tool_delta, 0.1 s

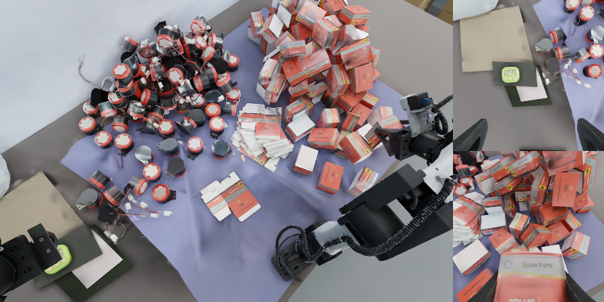R 415 592 350, -27 59 76, 93 -5 37, 53. L -355 501 41, -26 89 38, 85 2 53, 94. Camera 800, 0 90 43, 100 0 0

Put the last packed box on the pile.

R496521486504503504494 L500500500500500500501
